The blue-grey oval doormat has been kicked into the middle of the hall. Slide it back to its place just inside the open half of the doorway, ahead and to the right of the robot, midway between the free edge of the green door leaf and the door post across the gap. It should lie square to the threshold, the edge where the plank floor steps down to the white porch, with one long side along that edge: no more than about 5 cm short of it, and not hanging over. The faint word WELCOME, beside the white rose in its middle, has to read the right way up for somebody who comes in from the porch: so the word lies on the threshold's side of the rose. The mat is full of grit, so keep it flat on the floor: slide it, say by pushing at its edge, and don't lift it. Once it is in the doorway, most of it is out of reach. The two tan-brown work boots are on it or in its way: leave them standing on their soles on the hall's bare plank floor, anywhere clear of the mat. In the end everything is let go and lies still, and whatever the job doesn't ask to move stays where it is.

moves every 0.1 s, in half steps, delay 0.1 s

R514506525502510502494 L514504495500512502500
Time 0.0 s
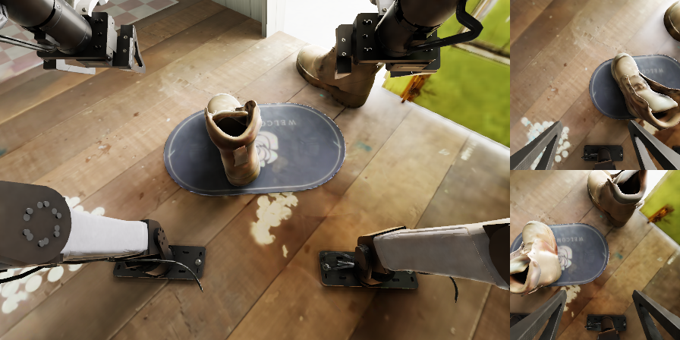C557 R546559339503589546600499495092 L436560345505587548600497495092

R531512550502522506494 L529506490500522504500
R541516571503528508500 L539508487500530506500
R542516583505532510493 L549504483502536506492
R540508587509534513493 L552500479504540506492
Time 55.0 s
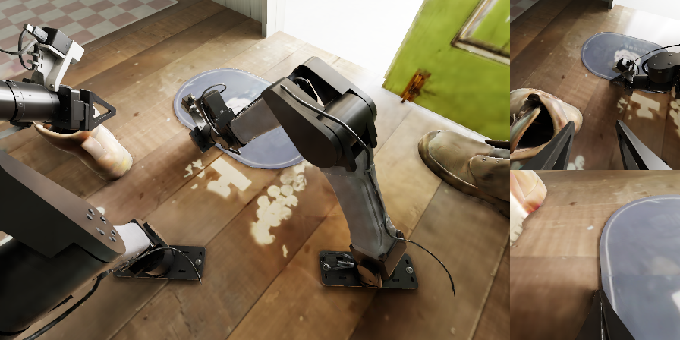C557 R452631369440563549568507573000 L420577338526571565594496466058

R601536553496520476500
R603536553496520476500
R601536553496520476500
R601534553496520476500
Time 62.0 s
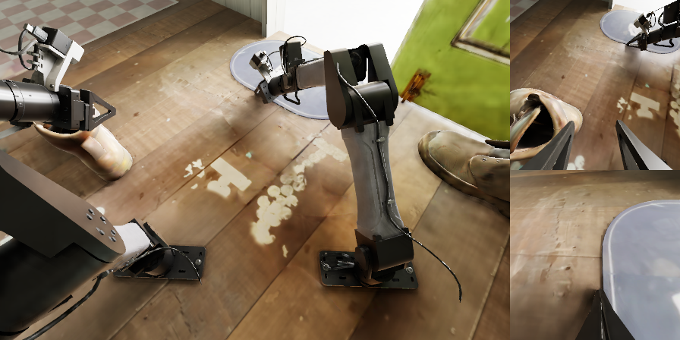C557 R498631416437561549565506576000 L420577338526571565594496466058

R581528540497522482500
R581528540497522482500
R581528540497522482500
R583528542499522482500
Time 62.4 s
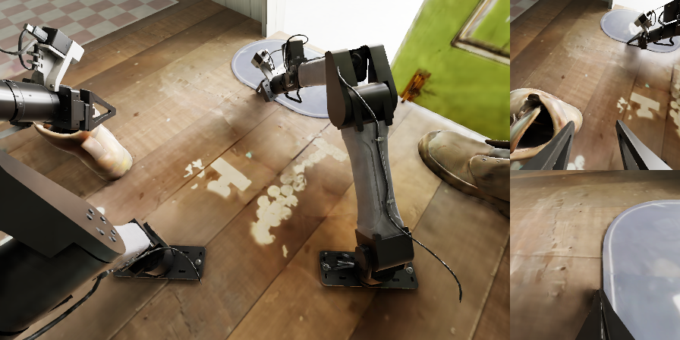C557 R499631418437560549565507576000 L420577338526571565594496466058

R585528542499522482500
R582528538499522482500
R578528535499522480500
R576528533497522480500
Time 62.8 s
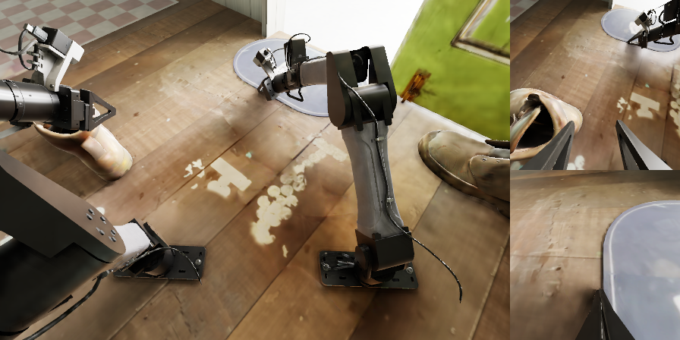C557 R500631419436560549565507576000 L420577338526571565594496466058

R576528533497524480500
R574528531499524480500
R574528531499524482500
R574528531499524482500
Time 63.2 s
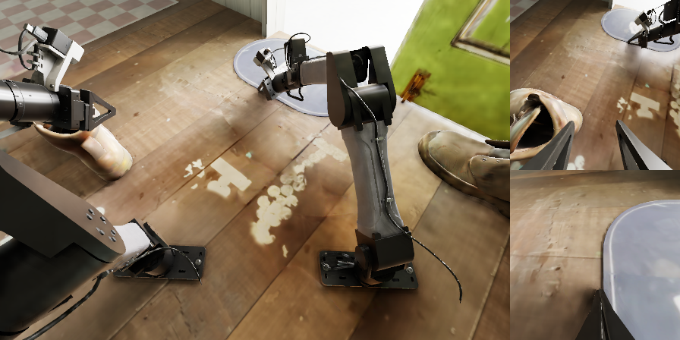C557 R501631420437560548565507576000 L420577338526571565594496466058

R574528531499524482500
R549526517499524482500
R524522506499524482500
R508508497499524482500
R491492487497522480500
R489458483495520484500
R491422479495516488500
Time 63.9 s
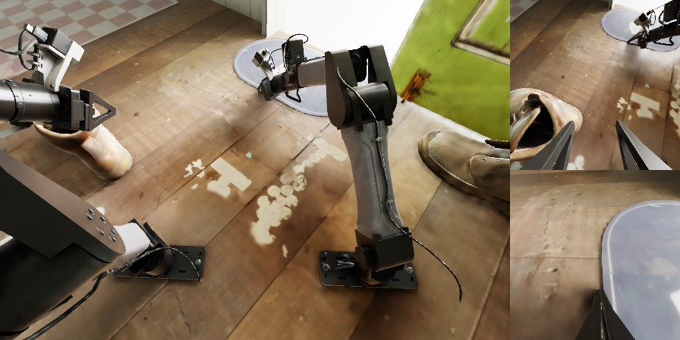C557 R500631420442562553569503572000 L420577338526571565594496466058

R486398469493520491500
R481372461492526493500
R471354456496536496500
R470356474506530500500
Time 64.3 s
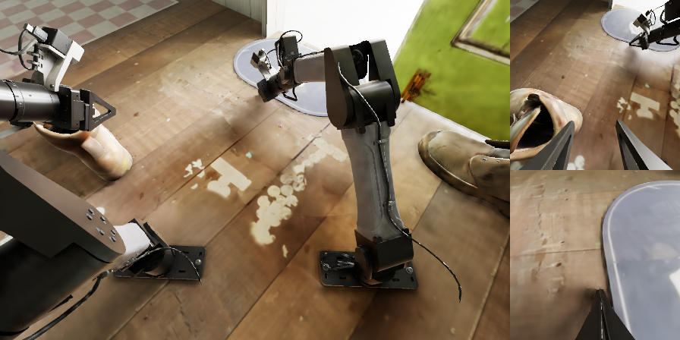C557 R501630414453572552577504564000 L420577338526571565594496466058

R472350476510534503500
R476352474508542503500
R477352462506550500500
R480362473510538503500
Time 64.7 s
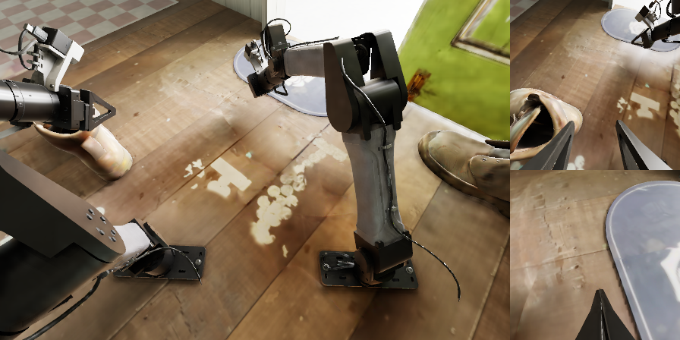C557 R497622409465576555586503551000 L420577338526571565594496466058

R478354470512540503500
R482350471510544503500
R489358481512538505500
R488358495518526507500
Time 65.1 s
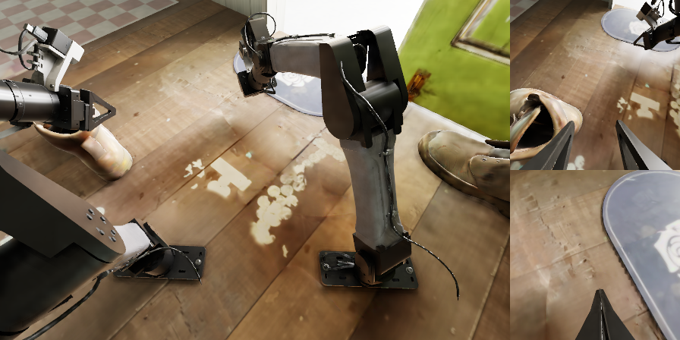C557 R494617402479580556593500536000 L420577338526571565594496466058

R485346487520530507500
R486354493519524509500
R484358499521518511500
R477350484519524509500
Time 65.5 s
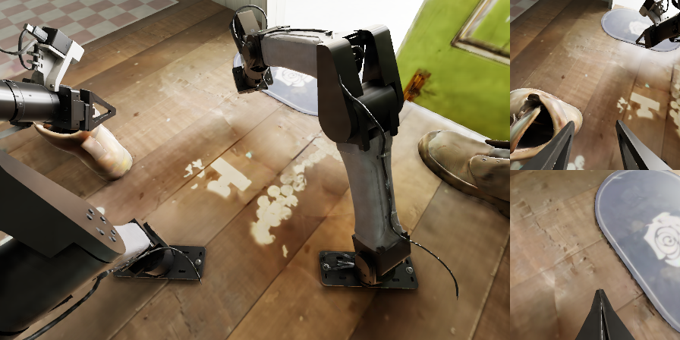C557 R493613400487582556597498525000 L420577338526571565594496466058

R485356487519522509500
R482360495521518509500
R488384495521510509500
R496392500519508509500
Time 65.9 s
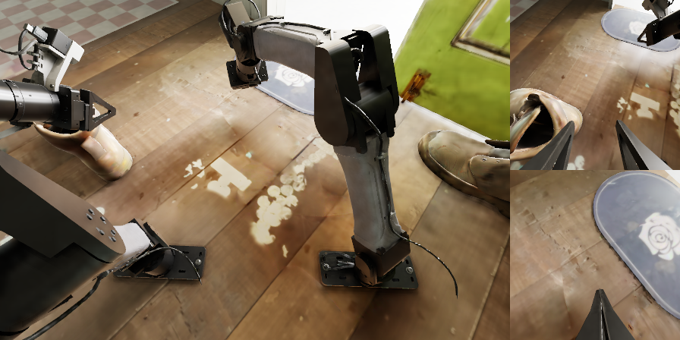C557 R491608398492582557598497518000 L420577338526571565594496466058

R494392504521506511500
R492392503521504511500
R488394505521502511500
R488406505519502511500
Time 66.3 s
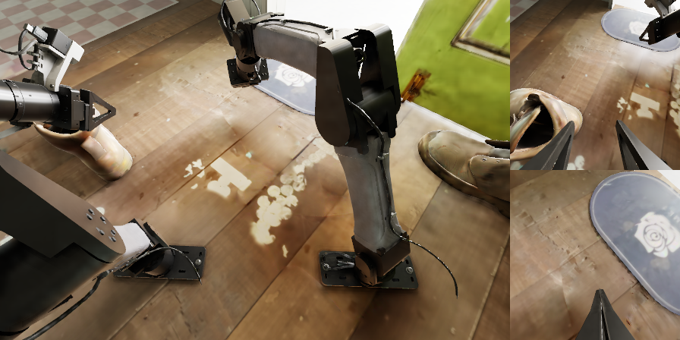C557 R492604398493581558599497516000 L420577338526571565594496466058

R492438503514500507500
R498478500
R500508500
R500518502
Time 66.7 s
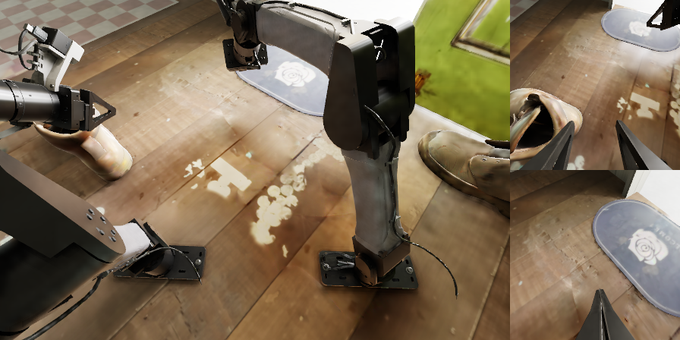C557 R491592398490575565599500515000 L420577338526571565594496466058

R500518502
R500516502
R500516502
R500516500
R500516502
R500516502
R500516500
R500516500
R500516500
R500514500
R498512502
R498510502
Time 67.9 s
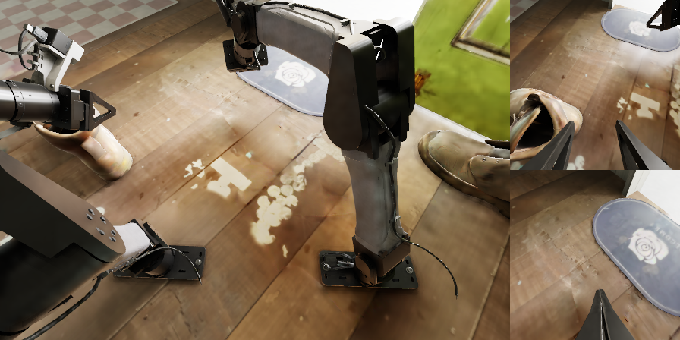C557 R491593398490576565599500515000 L420577338526571565594496466058

R498508502
hold
hold
hold
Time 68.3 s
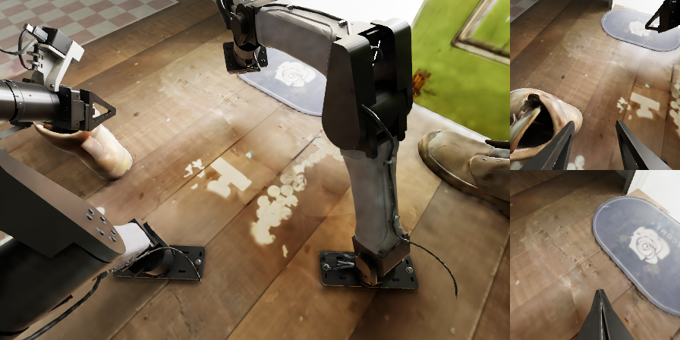C557 R491594398491576564599500515000 L420577338526571565594496466058

R498500500500500500540
R500500500500500500540
R500500500500500500540
R500500500500500500540
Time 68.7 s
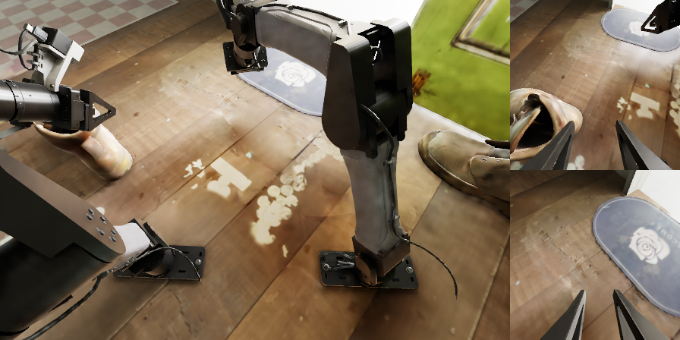C557 R491594398491576564599500515044 L420577338526571565594496466058

R500500500500500500540
R500500500500500500525
R500500500500500500509
hold
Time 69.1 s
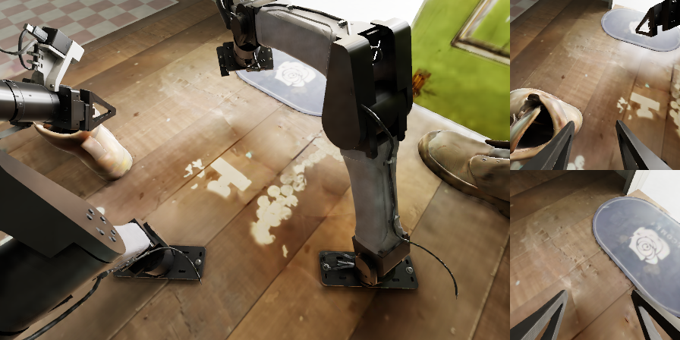C557 R491594398491576564599500515091 L420577338526571565594496466058

hold
hold
hold
hold
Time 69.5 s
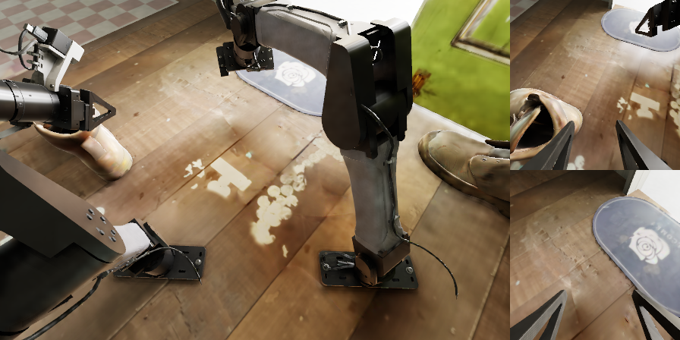C557 R491594398491576564599500515092 L420577338526571565594496466058

hold
hold
hold
hold
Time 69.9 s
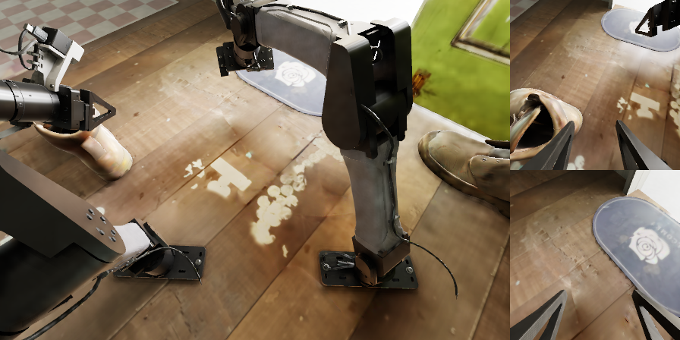C557 R491594398491576564599500515092 L420577338526571565594496466058

hold
hold
hold
hold
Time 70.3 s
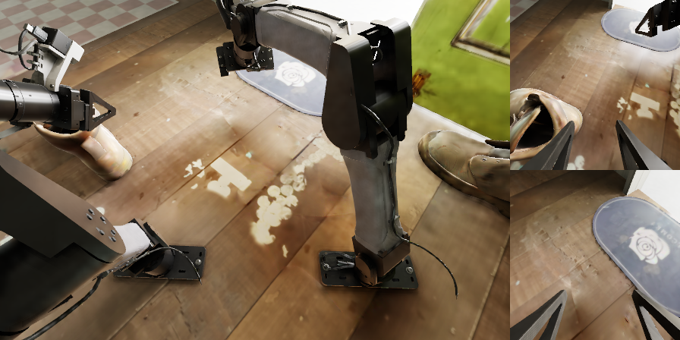C557 R491594398491576564599500515092 L420577338526571565594496466058

done
